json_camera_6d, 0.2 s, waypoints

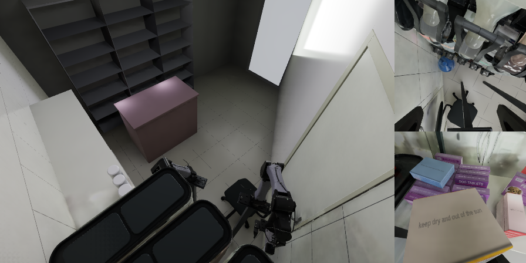R -305 567 1300, -46 89 -2, -83 -42 37, 61. L 320 516 886, -19 88 44, -92 -32 24, 92. Camera 1526, 0 -64 -77
{"right": {"position": [-0.305, 0.567, 1.300], "rotation": [-0.320, -0.182, -0.930, -0.830, -0.419, 0.368], "gripper": 0.061}, "left": {"position": [0.320, 0.516, 0.886], "rotation": [-0.352, 0.356, -0.866, -0.917, -0.317, 0.243], "gripper": 0.092}}

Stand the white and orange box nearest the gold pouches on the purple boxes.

{"right": {"position": [-0.309, 0.576, 1.297], "rotation": [-0.293, -0.183, -0.938, -0.848, -0.404, 0.344], "gripper": 0.055}, "left": {"position": [0.320, 0.516, 0.886], "rotation": [-0.352, 0.356, -0.866, -0.917, -0.317, 0.242], "gripper": 0.092}}
